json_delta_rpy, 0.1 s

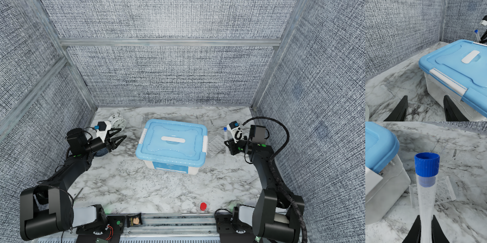R 333 -283 159, 62 41 -66, 46 -88 -12, 13. L 349 236 220, 63 -76 -14, -77 -63 -3, 49. Camera -131 -53 877, 64 -1 -77, -1 -100 0

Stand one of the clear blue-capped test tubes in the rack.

{"right": {"position": {"x": 7.2, "y": 3.4, "z": 6.4}, "rotation": {"roll": 1.6, "pitch": -3.8, "yaw": 0.8}, "grip": 0.00}, "left": {"grip": 0.54}}
